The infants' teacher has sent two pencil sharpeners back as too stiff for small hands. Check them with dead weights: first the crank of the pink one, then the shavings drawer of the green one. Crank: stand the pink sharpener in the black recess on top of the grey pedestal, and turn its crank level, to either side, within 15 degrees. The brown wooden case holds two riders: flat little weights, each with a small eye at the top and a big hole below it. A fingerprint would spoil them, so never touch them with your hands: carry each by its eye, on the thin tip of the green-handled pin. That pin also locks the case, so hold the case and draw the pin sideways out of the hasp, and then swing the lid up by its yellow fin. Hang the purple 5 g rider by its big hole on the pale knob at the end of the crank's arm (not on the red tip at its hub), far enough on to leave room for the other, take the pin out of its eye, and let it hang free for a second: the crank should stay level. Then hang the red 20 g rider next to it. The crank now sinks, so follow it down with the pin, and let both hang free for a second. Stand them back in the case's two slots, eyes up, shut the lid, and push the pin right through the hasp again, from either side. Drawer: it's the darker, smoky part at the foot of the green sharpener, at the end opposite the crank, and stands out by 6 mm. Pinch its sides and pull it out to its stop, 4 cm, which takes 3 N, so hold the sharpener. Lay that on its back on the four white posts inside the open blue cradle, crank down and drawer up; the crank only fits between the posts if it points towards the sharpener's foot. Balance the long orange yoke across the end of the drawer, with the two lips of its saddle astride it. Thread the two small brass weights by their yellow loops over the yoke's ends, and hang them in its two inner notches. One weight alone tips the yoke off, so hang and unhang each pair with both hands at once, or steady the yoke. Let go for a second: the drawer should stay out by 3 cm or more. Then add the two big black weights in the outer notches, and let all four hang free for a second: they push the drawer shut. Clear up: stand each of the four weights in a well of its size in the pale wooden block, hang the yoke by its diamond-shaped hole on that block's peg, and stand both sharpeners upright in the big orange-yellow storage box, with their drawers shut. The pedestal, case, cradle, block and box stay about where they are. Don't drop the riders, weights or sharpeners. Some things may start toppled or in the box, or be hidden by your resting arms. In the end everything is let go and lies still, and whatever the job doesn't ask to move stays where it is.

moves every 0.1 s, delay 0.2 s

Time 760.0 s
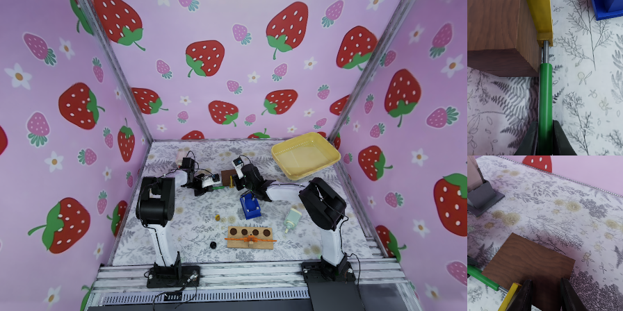C549 R503706397459555573586497550028 L471724382558580516508514401013

R500502499 L511500503
R500502499 L510500503
R500503499 L506500503
R500503499 L504501503
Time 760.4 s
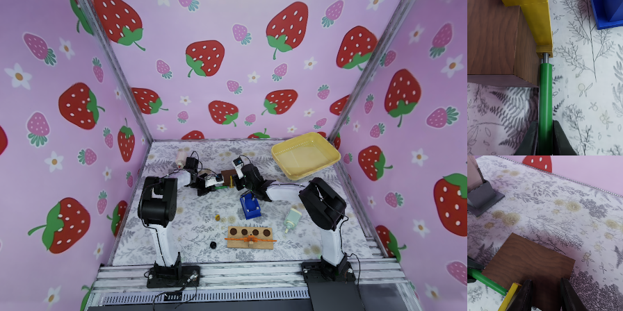C549 R503706397459555573586497550028 L474724382557580517509514401013

R500502499 L503501502
R500502499 L502500503
R500502499 L502501503
R501502499 L502501503
R500502499 L502501502
R500502499 L502500502
R500502499 L502500502
R500502499 L501501502
R500502499
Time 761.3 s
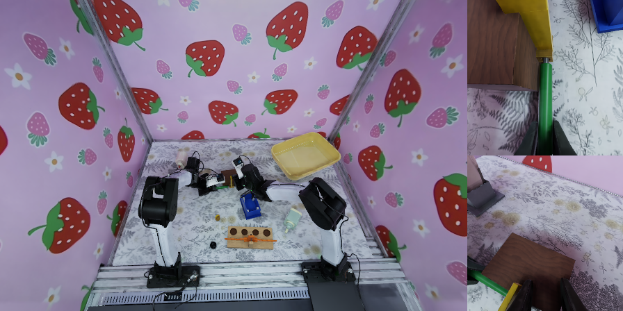C549 R503706397459555573586497550028 L475724382557580517509514401013

R500502499
R500502499
R500502499
R500502499 L499500501500500499514
R500502499 L499500501500500499514
R500502499 L500500500500500500511
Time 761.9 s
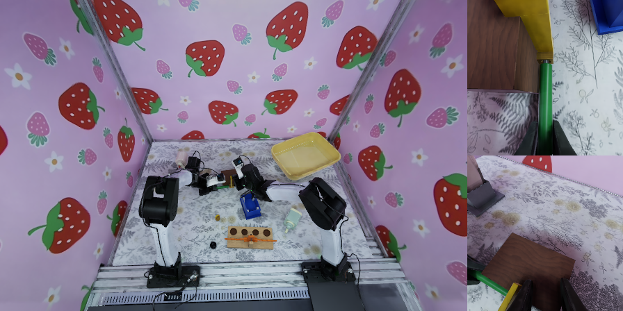C549 R503706397459555573586497550028 L476724382558580516508514401014

R500502499 L498503499
R500502499 L497504498
R500502499 L497504498
R500502499 L498504498
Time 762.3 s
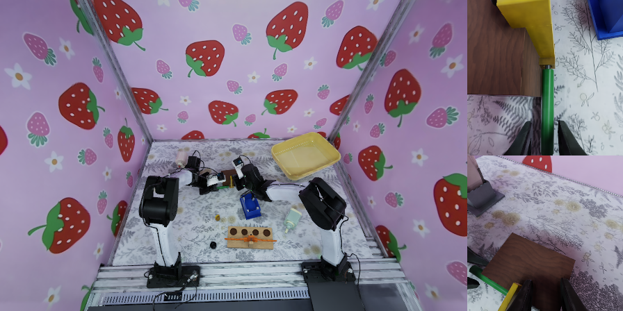C549 R503706397459555573586497550028 L477723383559579517508515401026

R500502499 L497504498
R500502499 L497504498
R500502499 L497504498
R500502499 L498504498
R500502499 L498503498
R500502499 L499502498
R500502499 L499502498
R500502499 L500502497
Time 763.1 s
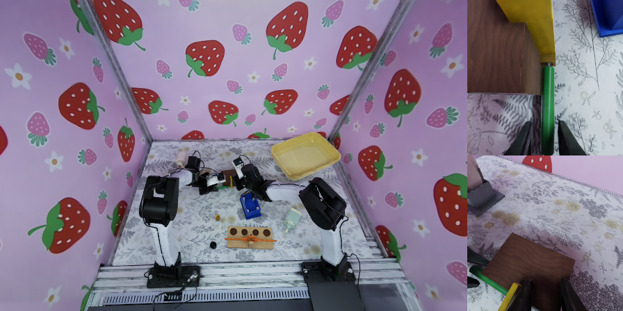C549 R503706397459555573586497550028 L476723383558580517508515401026

R500502499 L500501498
R500502499 L500501498
R500502499 L500501498
R500502499
R500502499
R500502499
R500502499
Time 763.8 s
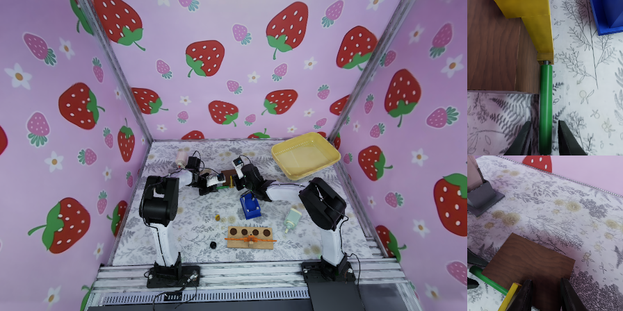C549 R503706397459555573586497550028 L476724382558580516508514401026

R500502499
R498482502502500502500 L494489502502499499500
R496461505504500504500 L489478504504498498500
R499452503502501503540 L485471502504498498500
R502444501501502503540 L485463500504498498500
R506434495497504505531 L489466496502500499500
R506424490495506508510 L493472493500502499500
